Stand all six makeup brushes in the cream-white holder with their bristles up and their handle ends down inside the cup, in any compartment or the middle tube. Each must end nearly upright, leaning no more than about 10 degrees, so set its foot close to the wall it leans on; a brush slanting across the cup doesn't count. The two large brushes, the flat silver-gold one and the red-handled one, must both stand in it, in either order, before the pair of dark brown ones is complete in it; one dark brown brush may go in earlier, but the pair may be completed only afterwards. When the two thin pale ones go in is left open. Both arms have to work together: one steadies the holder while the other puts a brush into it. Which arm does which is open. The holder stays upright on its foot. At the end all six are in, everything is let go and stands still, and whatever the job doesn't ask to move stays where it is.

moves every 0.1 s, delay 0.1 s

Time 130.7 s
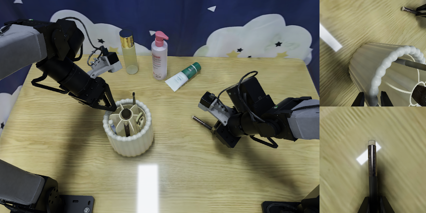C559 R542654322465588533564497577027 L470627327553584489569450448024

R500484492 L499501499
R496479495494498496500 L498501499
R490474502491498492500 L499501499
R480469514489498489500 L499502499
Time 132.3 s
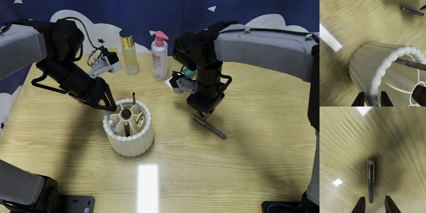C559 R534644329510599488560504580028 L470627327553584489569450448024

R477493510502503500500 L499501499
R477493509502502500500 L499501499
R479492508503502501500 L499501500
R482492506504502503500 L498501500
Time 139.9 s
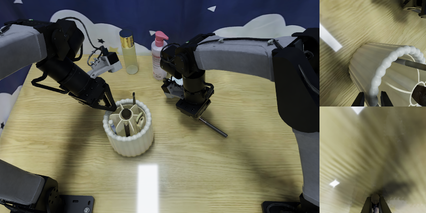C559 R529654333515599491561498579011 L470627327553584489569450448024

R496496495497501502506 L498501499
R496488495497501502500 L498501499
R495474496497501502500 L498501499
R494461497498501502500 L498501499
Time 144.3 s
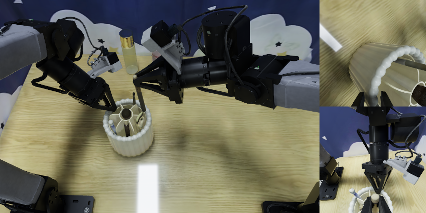C559 R490594321404527508510506599011 L470627327553584489569450448024

R500468500510501510500 L498501499
R500465501510501510500 L498502499
R500463500510501510500 L498502499
R500463500510501511500 L498501499
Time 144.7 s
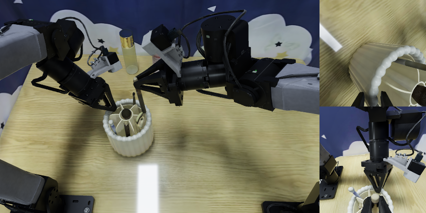C559 R489595321404527508510506599011 L470627327553584489569450448024

R500463500510501511500 L498501499
R501466500509501510500 L498502499
R502470500507501508500 L498501499
R503476499506501506500 L498501499
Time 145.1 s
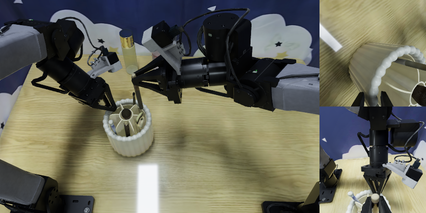C559 R489590321403521509510501600011 L470627327553584489569450448024

R502484500504501504500 L498502499
R501493501 L498501499
L498501499
R500503501 L498502499
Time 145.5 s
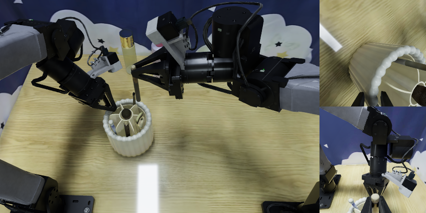C559 R489586321402516510510497599011 L470627327553584489569450448024

R500503501 L498501499
R500503501 L498501499
R500503501 L498501499
R500503501 L498502499
R500503501 L498502499
R500503501 L498501499
R500503500 L498501499
R500503500 L498502499
R499509500 L498502499
R498515499500499500500 L498501499
R498519500 L498501499
R498519501 L498501499
R497523502 L498502499
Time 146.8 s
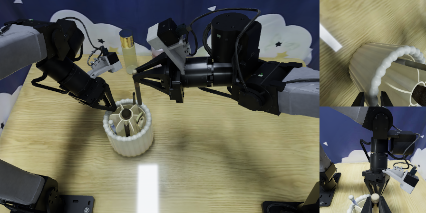C559 R490589320402517510510498599011 L470627327553584489569450448024

R497530503 L498502499
R498540503500500502500 L498501499
R499543504500500503500 L498502499
R499533504501500504500 L498502499
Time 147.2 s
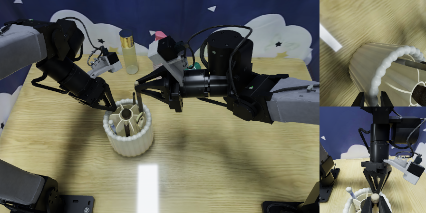C559 R490602320402519510510500599011 L470627327553584489569450448024

R500525505502500505500 L498501499
R500517505503499506500 L498502499
R501517505503499506500 L498502499
R501517504502499505500 L498502499
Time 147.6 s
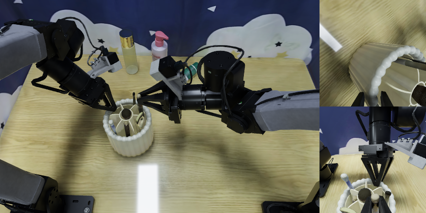C559 R490611320402517511511500599011 L470627327553584489569450448024

R501513503502499504500 L498502499
R501509502502498504500 L498501499
R501508502501498503500 L498501499
R501510502 L498501499
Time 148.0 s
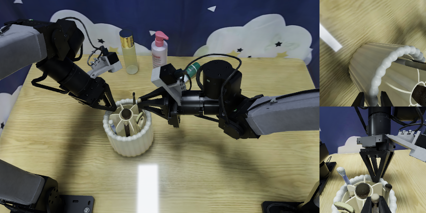C559 R490614321402515511511499599011 L470627327553584489569450448024

R502513501 L498502499
R502514501 L498501499
R503514501 L498502499
R502511501 L498501499
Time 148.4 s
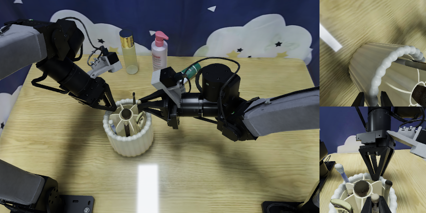C559 R489617321402514511511499599011 L470627327553584489569450448024

R502508501 L498501499
R502505501 L498502499
R503506500 L498501499
R503506500 L498501499
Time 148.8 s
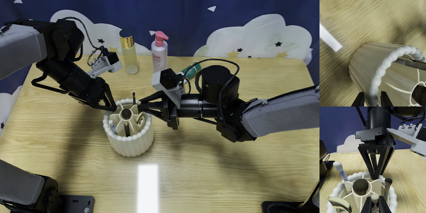C559 R489617321402514511511499599011 L470627327553584489569450448024

R503507500 L498501499
R502506500 L498501499
R501503499 L498502499
L498501499
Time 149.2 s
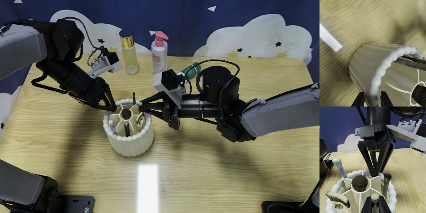C559 R490619321401514510510499600011 L470627327553584489569450448024

L498502499
L498502499
L498502499
L498501499
